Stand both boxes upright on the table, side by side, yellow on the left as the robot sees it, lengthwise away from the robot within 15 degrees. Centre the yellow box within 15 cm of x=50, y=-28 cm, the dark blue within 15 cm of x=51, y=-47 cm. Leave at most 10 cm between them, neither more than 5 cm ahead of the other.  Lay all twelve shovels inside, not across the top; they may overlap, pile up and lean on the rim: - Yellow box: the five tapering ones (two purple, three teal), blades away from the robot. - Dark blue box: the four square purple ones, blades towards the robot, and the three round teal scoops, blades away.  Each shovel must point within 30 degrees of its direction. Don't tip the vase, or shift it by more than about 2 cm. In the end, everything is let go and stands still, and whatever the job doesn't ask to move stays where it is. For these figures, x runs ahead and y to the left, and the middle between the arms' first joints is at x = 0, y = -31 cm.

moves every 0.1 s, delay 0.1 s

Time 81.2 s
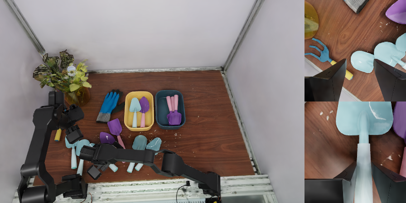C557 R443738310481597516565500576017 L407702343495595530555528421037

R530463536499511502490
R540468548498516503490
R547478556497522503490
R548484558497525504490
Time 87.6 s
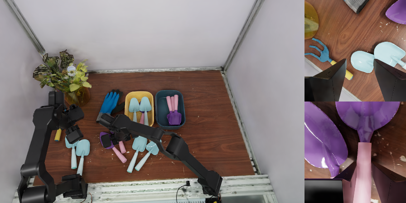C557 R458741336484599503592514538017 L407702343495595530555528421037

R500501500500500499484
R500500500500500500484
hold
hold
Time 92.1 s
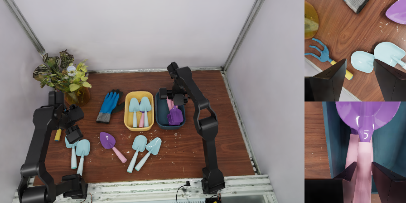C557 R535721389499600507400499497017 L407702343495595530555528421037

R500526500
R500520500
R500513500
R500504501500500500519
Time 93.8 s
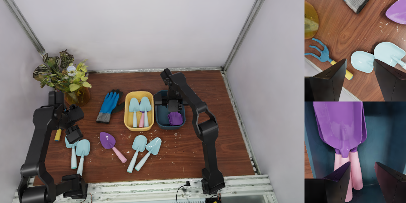C557 R525722376498600502400497501034 L407702343495595530555528421037

R455499443495509504505
R455501443494509503500
R456502443493510503500
R455502443492510502500
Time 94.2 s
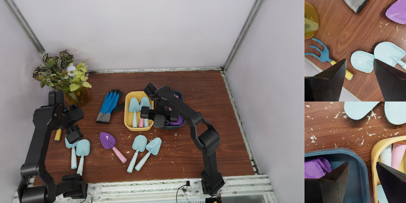C557 R508721353494600496401494514038 L407702343495595530555528421037

R455503443492510501500
R456504444493509500500
R457505444493508499500
R462507452495506498500
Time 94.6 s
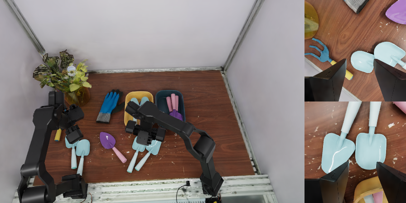C557 R490722330493599488404496527038 L407702343495595530555528421037

R468510460496504498500
R480511476498502499500
R489511487499501500500
R496506496
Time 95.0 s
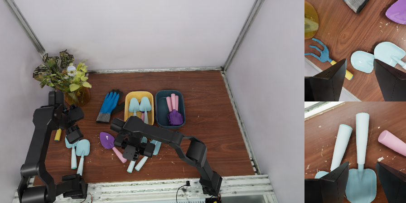C557 R480726315495599484405500532038 L407702343495595530555528421037

R499503499
hold
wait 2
R500506500
R499512500
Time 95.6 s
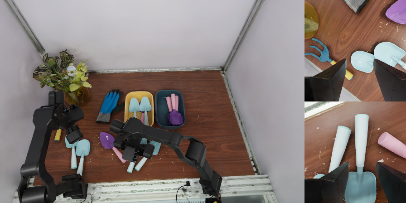C557 R479727315494599484405500532038 L407702343495595530555528421037

R498522500
R497529500
R498528500
R499523500
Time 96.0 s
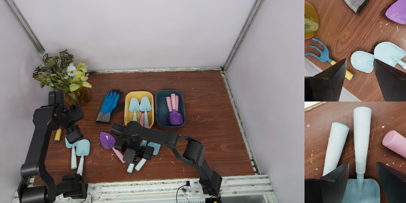C557 R479736315495599484405500532038 L407702343495595530555528421037

R499515500
R500509500
R500504500500501500462
R499502500499501500462
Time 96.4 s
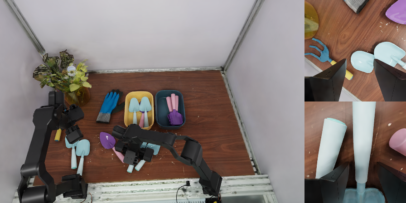C557 R479742315495599484405500532031 L407702343495595530555528421037

R500501500500500500477
R500500500500499500485
R500500499500500500485
R499500500500500500485
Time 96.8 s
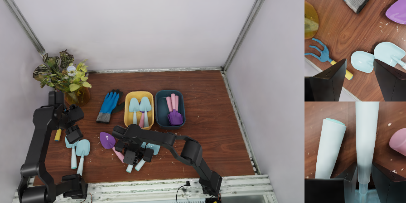C557 R479742315494598483406500533016 L407702343495595530555528421037

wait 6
R501493500
R501486500
R505470503
R509457505501499500490
R521452524503497501490
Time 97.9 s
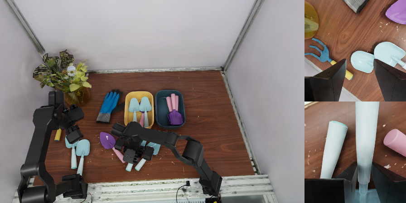C557 R479734315494598484406500533016 L407702343495595530555528421037

R531456542504495502490
R540469557506493501490
R542481560506491500490
R543491563506490499490
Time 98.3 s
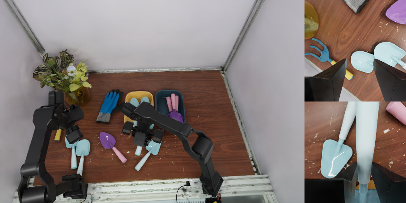C557 R492719333494599488403497526016 L407702343495595530555528421037

R544496563506489499490
R544499563506489498490
R543499564505490497490
R537500555504492497490
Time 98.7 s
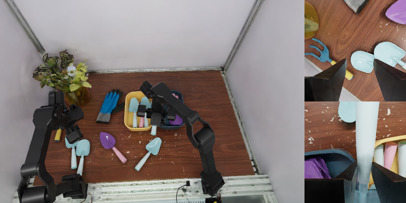C557 R508718359495600495401496511016 L407702343495595530555528421037

R532501546503494498490
R520504529501497499490
R512504518
R505503507
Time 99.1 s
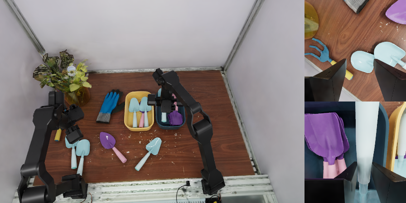C557 R519719375498600497400498504016 L407702343495595530555528421037

R501500503
hold
hold
hold
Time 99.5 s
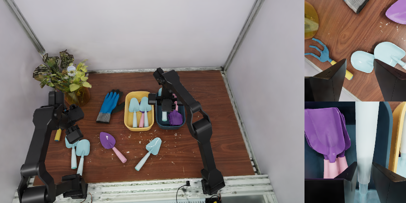C557 R520720377498600497400498504016 L407702343495595530555528421037

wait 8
R500507500501500501490
R500514501501500502490
R498526501501500503490
R497535502502500504490
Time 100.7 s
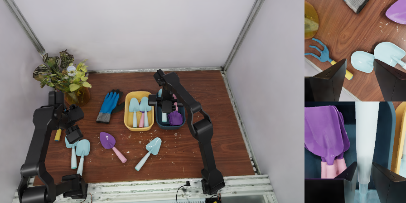C557 R520724377496600498400496504016 L407702343495595530555528421037

R498535501
R500529500
R500517501
R500512501
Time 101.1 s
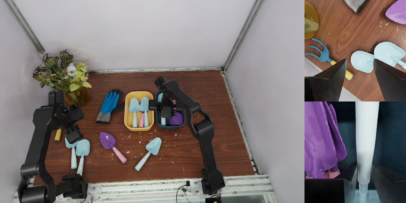C557 R519736377493600499400494504016 L407702343495595530555528421037

R499505501501500501519
R500502499500500500519
R500501499500500500518
hold
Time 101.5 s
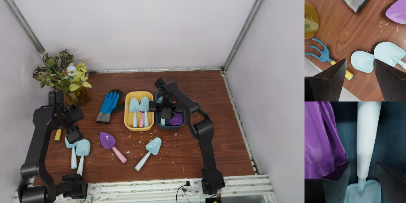C557 R519738377493600500400493504035 L407702343495595530555528421037

hold
hold
hold
R500493500
R501487499
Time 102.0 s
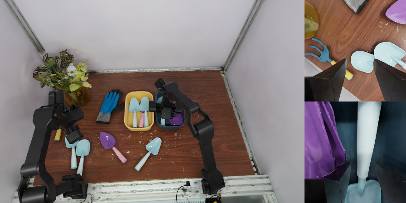C557 R519738377493600500400493504034 L407702343495595530555528421037

R497472495
R495461490500501500500
R485466470499506499500
R477478450498512498500
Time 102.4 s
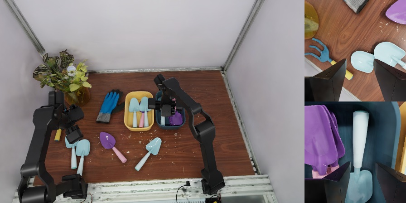C557 R518726373493600500400493505034 L407702343495595530555528421037

R471493438498517497506
R471499436500520496506
R472503436501522496500
R471503435501523496500
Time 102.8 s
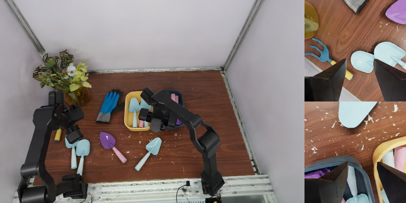C557 R507722349499600500404499528040 L407702343495595530555528421037

R472503436502522497500
R472504437503520498500
R476506446503515499500
R479508454503511500500
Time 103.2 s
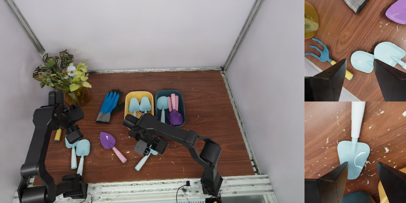C557 R497724323505600504416502554040 L407702343495595530555528421037

R487509471502507500500
R492509483501504500500
R497505494
R499502499
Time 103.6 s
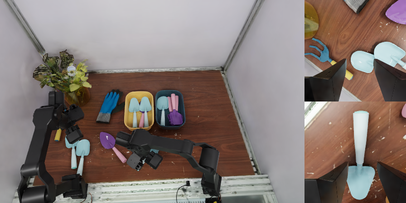C557 R492727313506600506421501561040 L407702343495595530555528421037

hold
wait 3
R500506500
R500512500
R500522501
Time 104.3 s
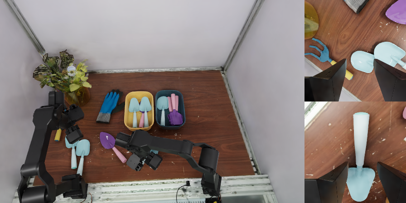C557 R492728312505600506421500561040 L407702343495595530555528421037

R500529501
R500529500
R500523499
R500514500
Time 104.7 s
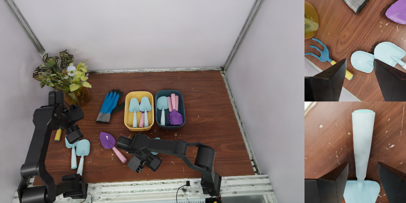C557 R492739313506600506421501561040 L407702343495595530555528421037

R500509500
R500504500500499500460
R500502500500499500460
R500501500500499500475
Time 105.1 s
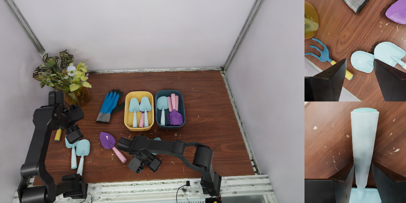C557 R492742313505600506421500561021 L407702343495595530555528421037

R500500500500500500484
R500500500500500500484
R501501499500500500484
hold
hold
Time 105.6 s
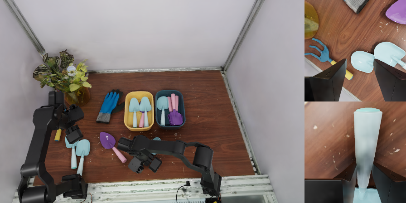C557 R492742313505600507420500560017 L407702343495595530555528421037

hold
hold
R500493501
R500487501
R499471510500498501490
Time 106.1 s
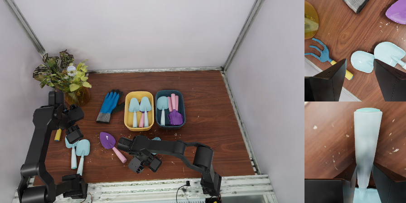C557 R492741313505600507420500560017 L407702343495595530555528421037

R500459518500497501490
R500456539500490502490
R502460555501484503490
R502472568502477504490
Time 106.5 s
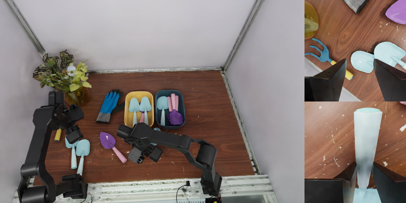C557 R492726323504600506415500553017 L407702343495595530555528421037

R501481571503473504490
R501490572505472503490
R502494573506473503490
R501498563506479502490
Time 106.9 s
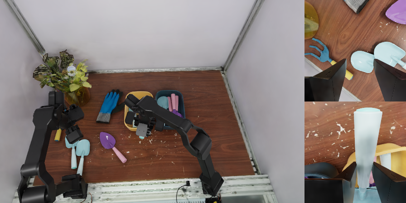C557 R492720352496599509402494519017 L407702343495595530555528421037

R501500554505484502490
R500502534503491501490
R499504520502495500490
R499502509
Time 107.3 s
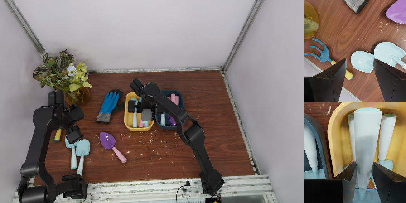C557 R493722371491599512400491499017 L407702343495595530555528421037

R499500503
hold
R500498500
R499498501
hold
R500498501
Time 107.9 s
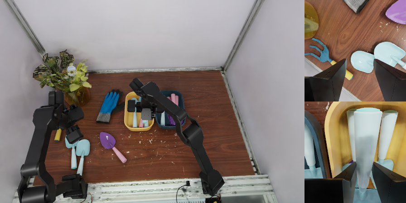C557 R492723372491599512400491499017 L407702343495595530555528421037

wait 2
R500505500499500500490
R500510501498500500490
R499521501498501499490
R499528501498501498490
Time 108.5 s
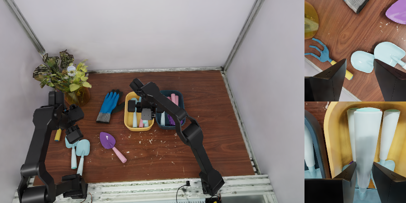C557 R492725372491599511400491499017 L407702343495595530555528421037

R500528501
R499523500
R499515500
R500509500
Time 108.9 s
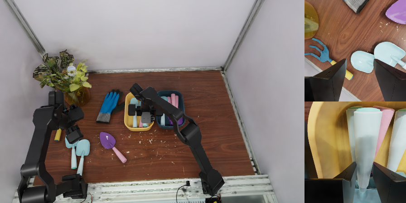C557 R492735372493599510400493499017 L407702343495595530555528421037

R500504500500500500519
R500503500500500500519
R500503499499500500518
hold
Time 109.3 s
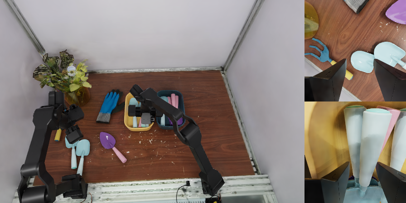C557 R492736372493599510400493499037 L407702343495595530555528421037

hold
hold
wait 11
R500493499
R500486499
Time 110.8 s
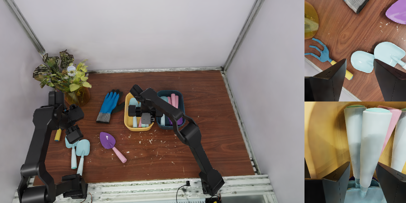C557 R492736372493599510400493499035 L407702343495595530555528421037

R493474489501497500500
R485465479502494500500
R470468462505486500500
R461476450508480500500
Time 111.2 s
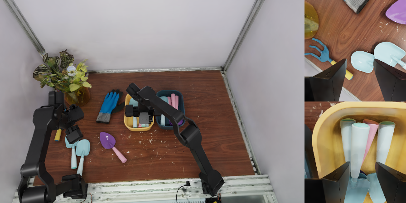C557 R488726366492599511401493493035 L407702343495595530555528421037

R456488442510474499506
R455494441511470499506
R455499441511471500500
R454502441510472501500
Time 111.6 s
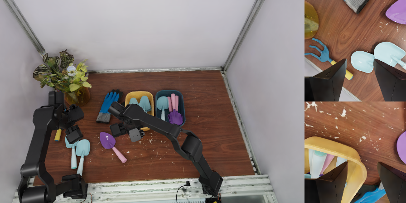C557 R471721343486597520410496457042 L407702343495595530555528421037

R461507451508479501500
R468511458505485502500
R481512476503492501500
R490513487501497500500
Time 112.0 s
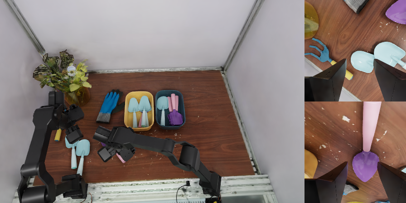C557 R457724324478594524425499433042 L407702343495595530555528421037

R497508497
R499504499
hold
hold
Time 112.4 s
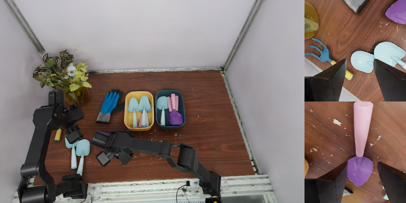C557 R455727322478594524426500432042 L407702343495595530555528421037

hold
R500506500
R500512500
R500523500
R499529500
R499527500
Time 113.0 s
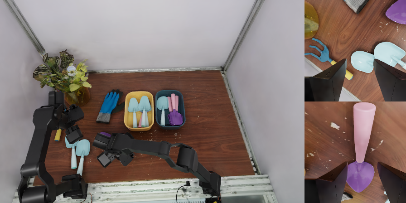C557 R455733322477594524426500432042 L407702343495595530555528421037

R499523500
R500514501
R500509500
R500503500500501501460
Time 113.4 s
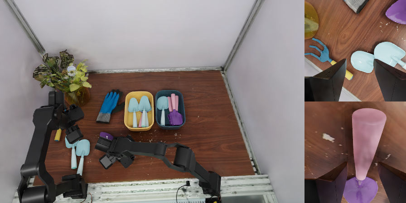C557 R455741322478594524426500432042 L407702343495595530555528421037

R500502500500501500460
R500501501500500500474
R500500500500500500484
R500500500500500500484
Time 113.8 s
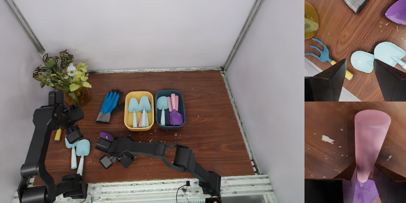C557 R455742322477594524426500433017 L407702343495595530555528421037

R500500499500500500484
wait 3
R500494501
R500488501
R504474508500502500490
R507463514501504500490
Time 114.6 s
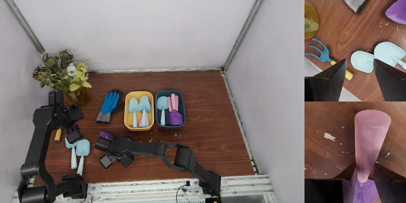C557 R455739322478594524426500433017 L407702343495595530555528421037

R515460531501511501490
R522462543501517501490
R528473554500525502490
R529480558500529503490
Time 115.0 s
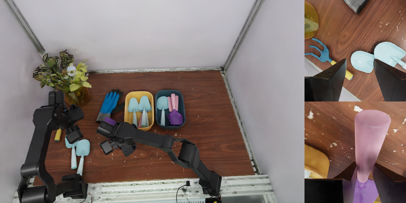C557 R462724336482594529415500447017 L407702343495595530555528421037

R529489559500530503490
R529493561501530503490
R526498553501523502490
R522500545501517501490
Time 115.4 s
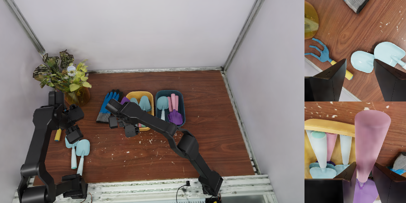C557 R472720360492593535401497486017 L407702343495595530555528421037

R514504528501509500490
R507506516501505500490
R502505506
R501502502
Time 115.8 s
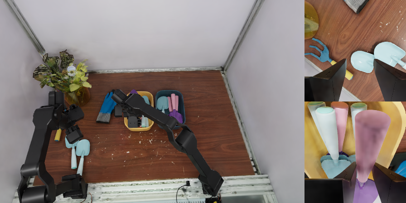C557 R477722370496593537400497498017 L407702343495595530555528421037

hold
hold
hold
hold
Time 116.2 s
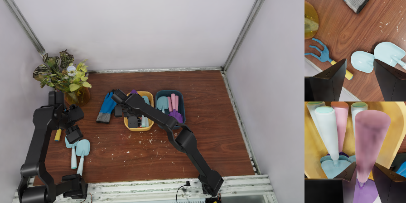C557 R477722370497593537400497498017 L407702343495595530555528421037

R500505500499500499490
R499510501
R499520501499500498490
R499528501498500498490
R499527500
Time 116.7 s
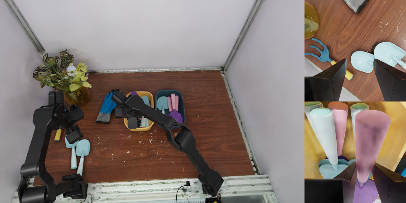C557 R477727371498593536400499498017 L407702343495595530555528421037

R499523500
R499514500
R499509500
R500504499500500499519
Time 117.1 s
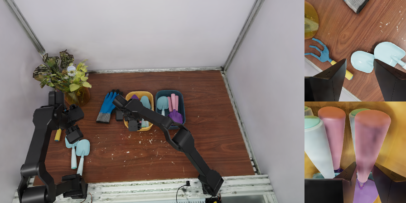C557 R477735371499594535400500498017 L407702343495595530555528421037

R500503499500500499519
R500502499500500500518
hold
hold
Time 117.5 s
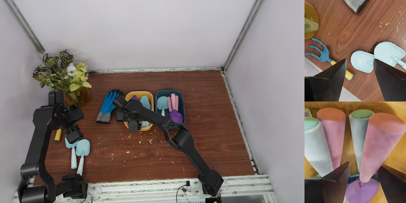C557 R477736371499594535400500498036 L407702343495595530555528421037

hold
hold
R500494500 L501497496499499499500
R501487500 L501493492499498499500
R508470498 L502495476497488496500
